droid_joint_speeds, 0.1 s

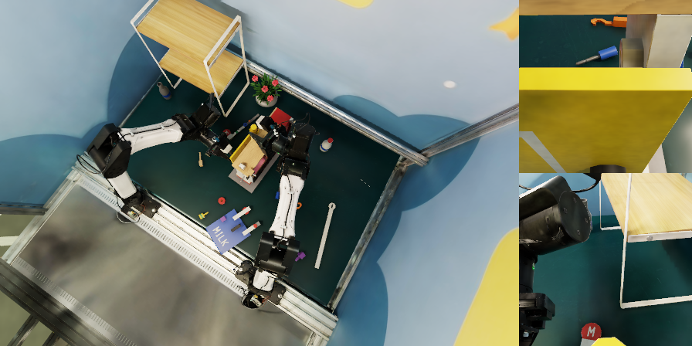R joints 18 116 96 -13 -62 -29, 446 -7 239, 11 95 -29, 99 -12 -1, 41. L joints -17 110 70 -21 62 58, 342 42 112, -7 -91 -41, -100 7 1, 17. Camera 183 -180 1007, 18 11 -98, 53 -84 1

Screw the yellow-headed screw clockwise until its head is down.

[0.05, 0.05, 0.00, 0.05, 0.01, 0.05, 0.55, 0.00, 0.00, 0.00, 0.00, 0.00, 0.00, 1.00]
